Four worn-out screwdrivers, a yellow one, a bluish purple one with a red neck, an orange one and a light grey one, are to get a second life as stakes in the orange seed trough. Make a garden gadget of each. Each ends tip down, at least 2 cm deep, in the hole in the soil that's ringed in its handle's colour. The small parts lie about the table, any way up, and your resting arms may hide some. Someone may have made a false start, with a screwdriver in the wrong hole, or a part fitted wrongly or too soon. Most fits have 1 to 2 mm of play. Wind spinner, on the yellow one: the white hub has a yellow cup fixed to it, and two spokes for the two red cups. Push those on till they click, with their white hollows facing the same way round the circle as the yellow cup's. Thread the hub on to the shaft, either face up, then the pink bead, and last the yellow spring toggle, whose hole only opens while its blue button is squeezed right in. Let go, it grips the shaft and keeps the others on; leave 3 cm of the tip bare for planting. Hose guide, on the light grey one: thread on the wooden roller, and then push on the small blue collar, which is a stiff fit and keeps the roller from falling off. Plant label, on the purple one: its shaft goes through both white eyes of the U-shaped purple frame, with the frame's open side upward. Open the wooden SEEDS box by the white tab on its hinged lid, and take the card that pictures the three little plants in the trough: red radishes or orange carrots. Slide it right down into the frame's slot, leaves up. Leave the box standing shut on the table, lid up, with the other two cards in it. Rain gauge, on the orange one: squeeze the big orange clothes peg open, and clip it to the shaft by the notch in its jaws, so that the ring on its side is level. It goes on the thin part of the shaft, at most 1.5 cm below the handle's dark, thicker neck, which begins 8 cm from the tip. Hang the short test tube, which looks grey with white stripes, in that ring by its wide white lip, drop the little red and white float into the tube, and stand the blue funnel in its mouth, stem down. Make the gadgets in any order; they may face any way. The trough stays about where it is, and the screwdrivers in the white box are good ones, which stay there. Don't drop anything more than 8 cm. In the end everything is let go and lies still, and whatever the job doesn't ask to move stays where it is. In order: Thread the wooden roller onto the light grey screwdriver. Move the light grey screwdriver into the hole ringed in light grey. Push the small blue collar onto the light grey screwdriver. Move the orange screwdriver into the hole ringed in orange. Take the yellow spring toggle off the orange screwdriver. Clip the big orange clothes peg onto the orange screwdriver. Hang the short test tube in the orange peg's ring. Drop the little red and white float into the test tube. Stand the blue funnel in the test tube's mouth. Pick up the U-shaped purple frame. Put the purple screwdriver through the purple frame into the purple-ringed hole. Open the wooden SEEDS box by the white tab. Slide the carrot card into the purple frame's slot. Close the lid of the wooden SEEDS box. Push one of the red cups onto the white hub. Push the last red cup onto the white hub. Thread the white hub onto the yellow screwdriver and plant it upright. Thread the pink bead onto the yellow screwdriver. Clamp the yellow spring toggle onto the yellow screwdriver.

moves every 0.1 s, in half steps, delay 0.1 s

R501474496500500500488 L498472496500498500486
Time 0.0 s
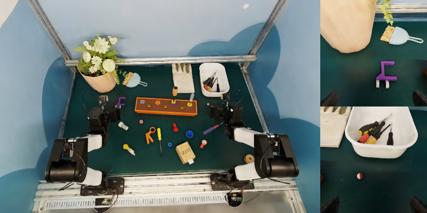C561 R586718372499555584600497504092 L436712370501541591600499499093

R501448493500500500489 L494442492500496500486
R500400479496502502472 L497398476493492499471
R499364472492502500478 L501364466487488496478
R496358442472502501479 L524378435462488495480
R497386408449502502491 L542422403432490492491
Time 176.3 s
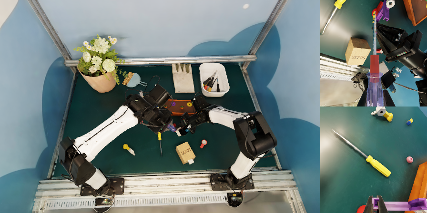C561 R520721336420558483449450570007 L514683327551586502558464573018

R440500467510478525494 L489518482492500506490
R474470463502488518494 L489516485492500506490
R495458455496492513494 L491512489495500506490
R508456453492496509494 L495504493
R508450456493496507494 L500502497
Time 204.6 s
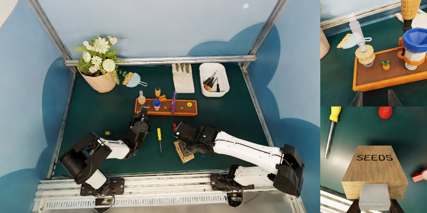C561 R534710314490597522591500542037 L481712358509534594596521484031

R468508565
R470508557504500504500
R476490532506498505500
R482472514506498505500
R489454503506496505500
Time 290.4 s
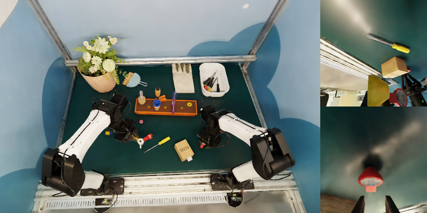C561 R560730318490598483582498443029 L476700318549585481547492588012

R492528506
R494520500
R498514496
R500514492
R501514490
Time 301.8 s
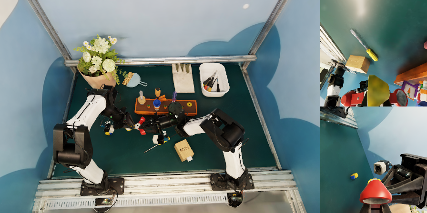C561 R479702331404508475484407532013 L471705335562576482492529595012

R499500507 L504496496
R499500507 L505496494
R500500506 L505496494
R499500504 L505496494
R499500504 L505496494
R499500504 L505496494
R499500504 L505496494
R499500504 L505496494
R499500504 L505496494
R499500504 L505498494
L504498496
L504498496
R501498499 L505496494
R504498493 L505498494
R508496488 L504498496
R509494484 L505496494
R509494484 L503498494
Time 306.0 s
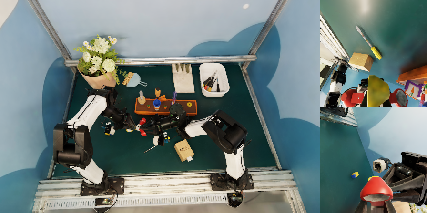C561 R480702329403509478484407532023 L472704333564574479493532594012

L495504512507500504490
R504496504 L496504510506500503490
R507496507 L496504510
R507498507 L496504507
R506498505 L497502506
R504498501 L499502504
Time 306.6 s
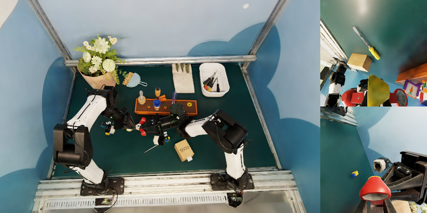C561 R480702330403509479484407532023 L472704334564575481493530595012

R503498500
R503498500
R503498500
R503498500
hold
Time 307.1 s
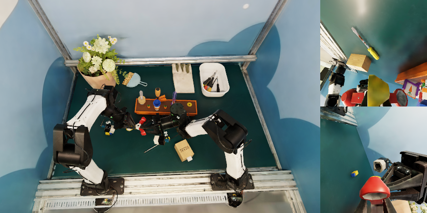C561 R481702330403509478484407532023 L472704335563575482493529595012

hold
hold
hold
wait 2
R499498501500500500505
R499498501500500500505
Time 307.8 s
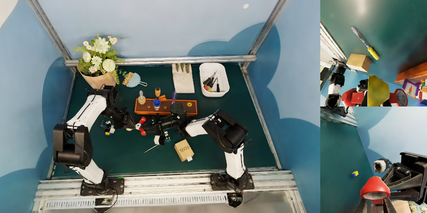C561 R481702330403509477484407532024 L472704335563575482493529595012

hold
hold
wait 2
R513498498501496501500
R527498494501492501500
R550498507506498500500
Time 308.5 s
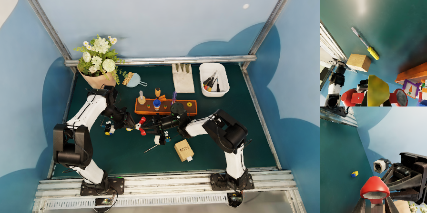C561 R482702331403509477484406531027 L472704335563575482493529595012

R569498516507504498500
R567508512496510486500
R553514505486512474500
R539530492471514458500
R535548488461518445500
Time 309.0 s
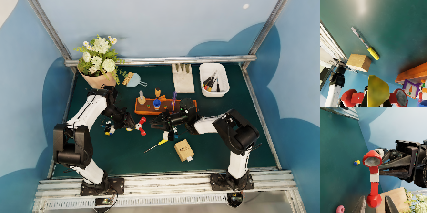C561 R493700335403515483479408533027 L472704335563575481493529595012

R540568488450522430500 L481520518513510509490
R545576489444526422500 L462540536526520516490
R553580486438528414500 L450556558534522520490
R563584476432530406500 L443562572538520518490
R572584465426530400505 L452550567533514514490
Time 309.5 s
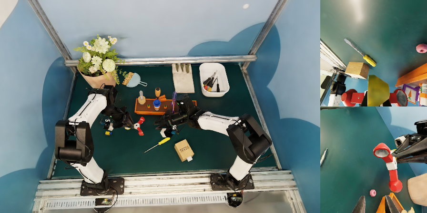C561 R498707336412545487456432559027 L468710339558579483499522598012

R579584455421530396505 L462538557529510513490
R578586449422526402500 L476520538522506509490
R575588441425522407500 L484510526516504506490
R565572440437516427500 L488506519510502504490
R553552445450510442500 L489504515507500504490
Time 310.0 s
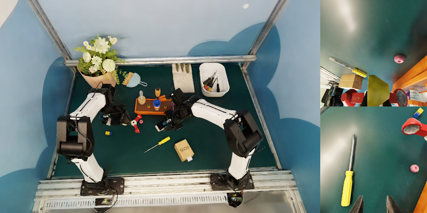C561 R506716335440576476446483582032 L464715345554583489504510599012

R539532454466506461500 L489504512506498503490
R528522463476504473500 L489504512506498503490
R520518469484502482500 L492504509
R514516475487500485500 L496502504
R510514477488500489500
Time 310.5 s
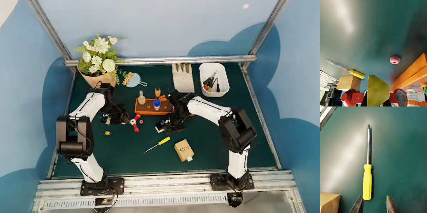C561 R511720332452581468448503585032 L462715347553584492503507600012

R509514478488500489500
R508514483491500492500
R505510488494500495500
R503504494
R501502499
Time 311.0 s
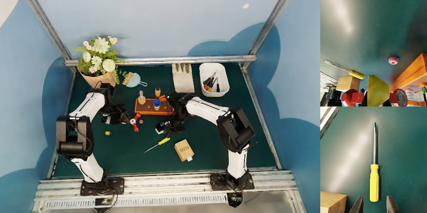C561 R512721329455582464448509585032 L462716347553584492503507600012

hold
hold
hold
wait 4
R494518495500502500500
R488534489503504500500
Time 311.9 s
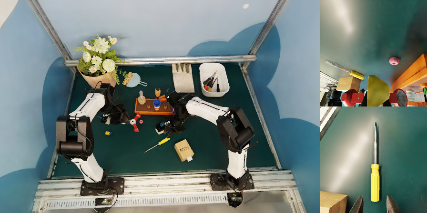C561 R512721329455582464448509585032 L462716347553584492503508600012

R482552484504504501500
R478560483506502503500
R477552493506502505500
R476544503507502507500
R480532507507502507500
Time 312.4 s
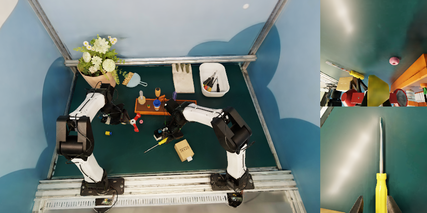C561 R510731325456582464448510585032 L462716347553584492503508600012

R483524506506502505500
R489514503504500504500
R493508505
R497504503
R499504501
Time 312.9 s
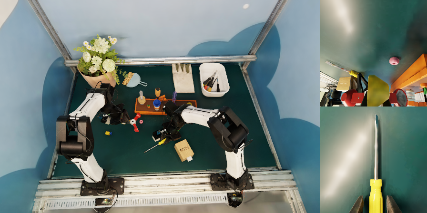C561 R508734325454582466448507585032 L462716347553584492503508600012

hold
hold
hold
hold
hold
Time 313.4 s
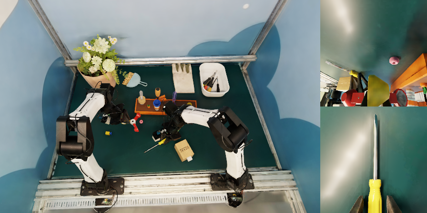C561 R508734325454582466448506585032 L462716347553584492503507600012

hold
hold
R500500500500500500468
R500500500500500500468
R500500500500500500486
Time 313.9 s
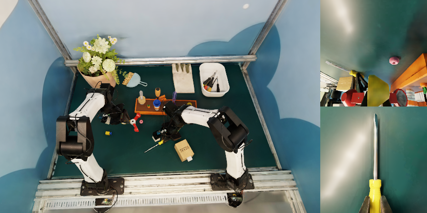C561 R508735325454582466448506585015 L462716347553584492503507600012

R500500500500500500486
R500498500500500500486
R500490500
R500480500
R500460500
R500438500
R499430501
R493424507
R493436507506500505490
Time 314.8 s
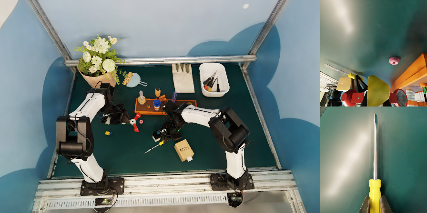C561 R508732324455582464448509585015 L462716347553584492503507600012

R495452506504500504490
R496464504
R495466506
R493466507506500505490
R492466509506500505490
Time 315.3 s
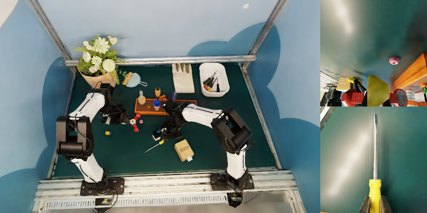C561 R509729324456582464448509585015 L462716347553584492503507600012

R492468509506500505490
R493476507504500504490
R499490501
hold
R503504497
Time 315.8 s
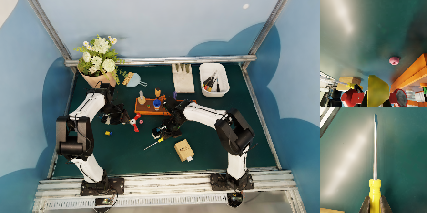C561 R507724325453582467448505585015 L462716347553584492503507600012

R501504499
R501504499
R501504499
R501504499
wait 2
R501504499
hold
R504482504502494521490 L512490489522526493490
R509462508506488544490 L524480479545550487490
R530440527514490562490 L539464463574572481490
R544420553523498575490 L553450459596586474490
R543420560526502572490 L560442457609592472490
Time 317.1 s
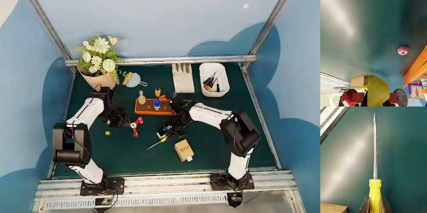C561 R512721327443575467448497585015 L465713340556582495525489596012

R535430554527500565490 L562440464616596470490
R517448537522496550490 L562440467619596470490
R511462524517496537490 L561440466619598470490
R502472513511494526490 L559440465618594472490
R497478506508494521490 L559438462616592470490
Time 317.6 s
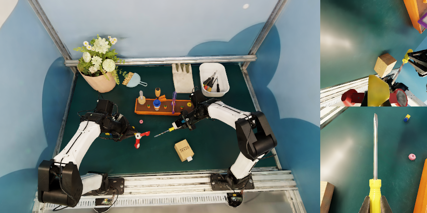C561 R521713336422559478456473586015 L476701325573568508561430537012

R494480503505496515490 L554444468599578474490
R494484503505496513490 L550452472585564477490
R496486502503498511490 L547468496561544483490
R496486502505498510490 L547482513543530488490
R497488503503498508490 L550492534531518490490
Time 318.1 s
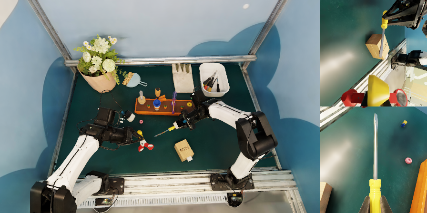C561 R520712336420557478456471585015 L483696317582557505557419484012

R499492501 L552498544524512492490
R500496500 L546500547519508491490
L539498546518504492490
L527496541517500494490
L520492534517500494490
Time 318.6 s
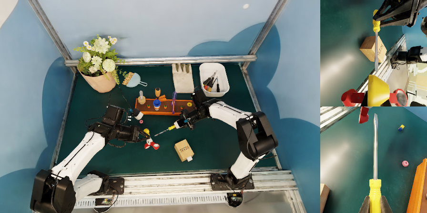C561 R520711336419554478456468584015 L491697320584554502552419474012

L513494531514498496490
L508496526511498497490
L508498524510498498490
L508498524510500498490
L508498521510500498490
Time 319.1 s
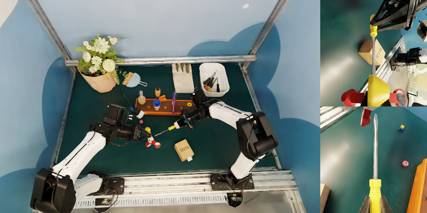C561 R520711336419554478456468584015 L492696321585553503552419472012

L506496517508500497490
L505492513508500497490
L502494507
hold
hold
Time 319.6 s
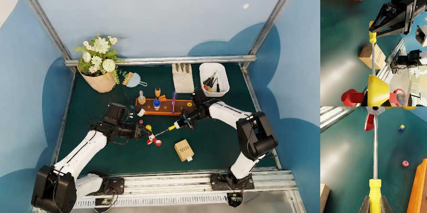C561 R520711336419554478456468584015 L493696324585552506551420469012

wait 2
L501504501
L506506505
L506506505
L506504503
hold
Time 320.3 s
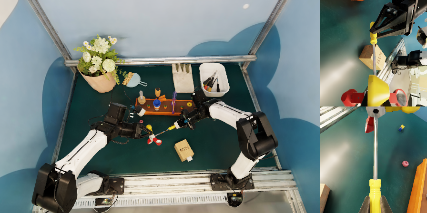C561 R520711336419554478456468584015 L493696324585552505551420469012

hold
hold
hold
L503502503
L504504504499498501490
L507506507
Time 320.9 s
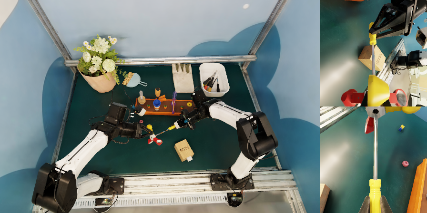C561 R520711336419554478456468584015 L494696324586551505550419469012

L509504508
L512504511
L513504512
L510500509
R496496499 L509496508
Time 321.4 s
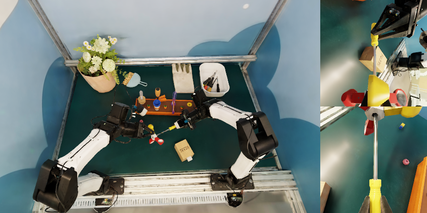C561 R521711337419555479456468584015 L495698325585553505552420470012

R494494500 L506494505
R494494500 L503494503
R496494502 L503494503
R496494502 L503496503
R496494502 L503496503
R496496502 L501496501
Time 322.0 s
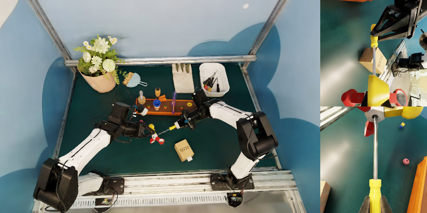C561 R521711337419555479456468584015 L496698326585552506551420470012

R497496503 L501496501
R497496503 L501496501
R497496503 L501496501
R497498503 L500496503
R497498503
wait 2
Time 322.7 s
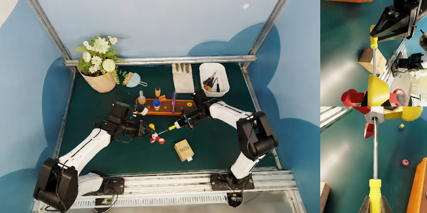C561 R520711337419554479457468584015 L496698326585552506551420470012

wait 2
L507504507
L515508513499498501490
L524512519
L528512520
L529512521
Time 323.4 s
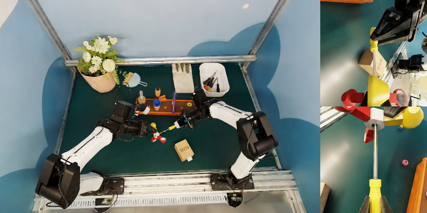C561 R520711337419554479457468584015 L499699328585552505551420470012

L529510521501500499490
L527508521
L524508519
L516504512
L509500508
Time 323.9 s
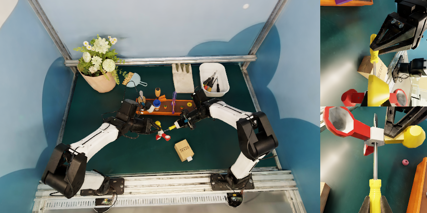C561 R520711337419555479456468584015 L504701331585552504551419470012

L504498504
L504498504
L504498504
L503498503
L503498503
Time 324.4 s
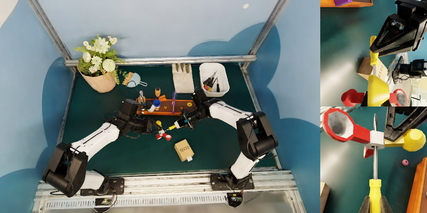C561 R520711337419554479457468584015 L504701332585552505551420470012

hold
hold
hold
hold
L499500501501500501514
L499500501501502501513
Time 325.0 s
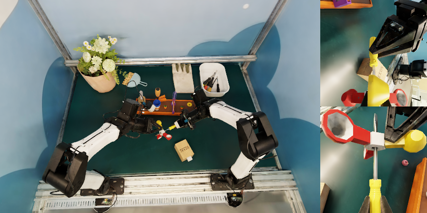C561 R520711337419554479457468584015 L505701332585552506551420470012

L500500500500502500511
hold
L497506497
L497506497
L488498492503504500500
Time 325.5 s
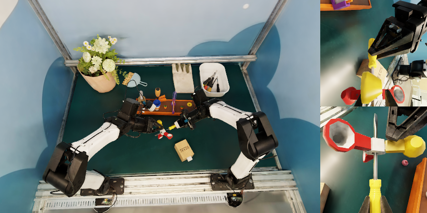C561 R520711337419554479457468584015 L505700333585552506551420469023

L480488490504506498500
L463478488501504499500
L446466491500500500500
L446462491497498500500
L456464489496498499500
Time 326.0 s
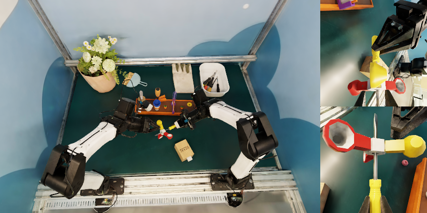C561 R520711337419554479457468584015 L500699333585552506551420468023

L474480484
L484490482494500500500
R503472500487516505490 L491490486
R506442500475530510490 L492488490
R513400506474548517490 L494488492
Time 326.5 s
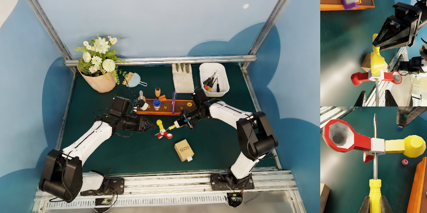C561 R520710337418554480459471586015 L496697332585553505552420469023

R520362513479558527490 L494486495
R517336537492570536490 L496488496
R513328557502576542490 L497494497
R502328581511580550490
R499326605520588553490
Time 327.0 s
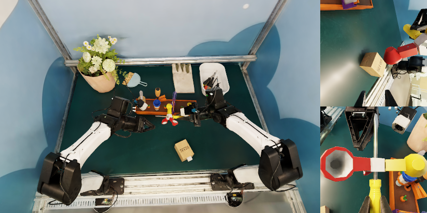C561 R523685341409539510498473596015 L495695331585553506552420469023

R490324624525590558490
R482318630530592562490
R469324626531584564490 L487518518534514522500
R462330628531578564490 L473536535567528548500
R461348621531566558490 L463550547585546569507
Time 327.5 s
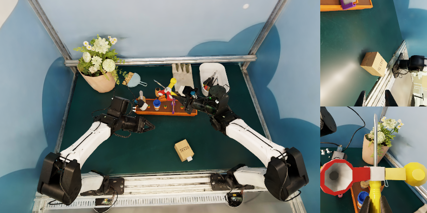C561 R516663359416513552547472584015 L495695332584555507553424462023

R467360608530558554490 L458568549589558586507
R483380579528546544490 L455578543581570598508
R493394556525536538490 L451580536576578604505
R509408532524526530490 L448576537566588606506
R518420519521520524490 L444572535559592608500
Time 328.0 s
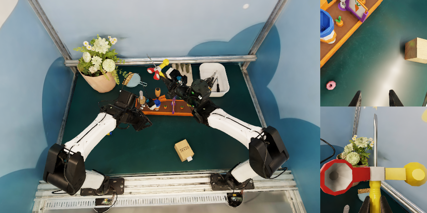C561 R505652374429496570569477569015 L490702341557581517550483415034

R520430510519516520490 L444570535551598608506
R519434506516512518490 L444566532544602610500
R517436505516512518490 L445562534534606609505
R517438505518512516490 L448558534528606609500
R514442502516510515490 L451554531516600604500
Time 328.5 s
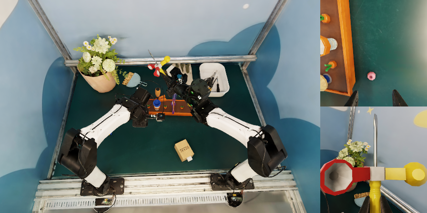C561 R506649376432491573573478565015 L485711348516596523487526404042

R511454499513506512490 L455552526509594600500
R506468497509502508490 L463544520503580586500
R503482497504500504490 L468540514499568575500
R501490496 L472532507497548557500
R500496497 L478528504498534544500
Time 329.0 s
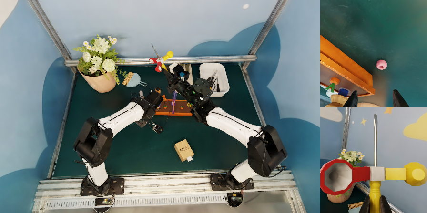C561 R507643377436483575576478561015 L481719353486594530431512428042

L482522499497520533500
L486518495497512524500
L488516495497506519500
L488516492497502516500
L488518492497502516500
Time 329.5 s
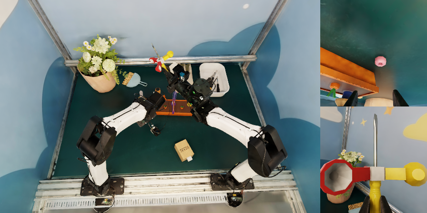C561 R507643377436482575577478561015 L480720354480592533423505437042

L488518489497500516500
L490516491496500513500
L491510492498500509500
L493504496
L496502499
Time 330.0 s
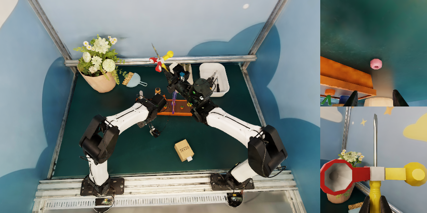C561 R507643377436483575576478561015 L479722353474591532422500437042

hold
hold
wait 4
L496520502
L492536506
L489554512
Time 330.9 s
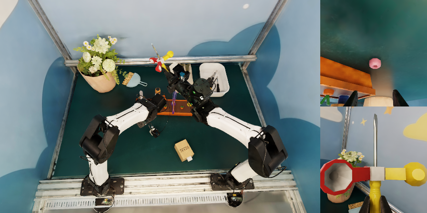C561 R507643377436483575576478561015 L478722353473591532422499437042

L490560517
L493552523
L494542524505498494500
L501528523505500494500
L501522520505500494500
